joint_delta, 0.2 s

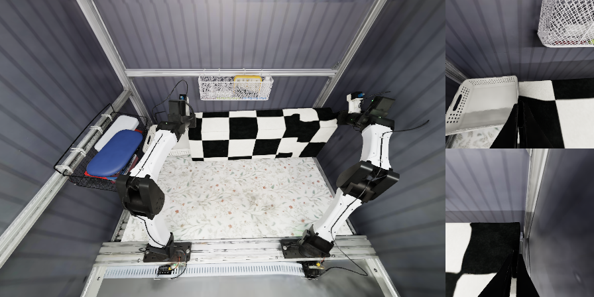R joints -33 126 135 -40 -29 -16, 548 -556 324, 89 -1 -45, 0 -100 0, 9. L joints -11 107 107 -28 -8 -2, 553 227 318, 88 -2 -47, -4 -100 -2, 10. Camera -51 62 795, 63 -1 -77, -2 -100 0

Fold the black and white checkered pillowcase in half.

R500496497505505502497 L500496498517497496497
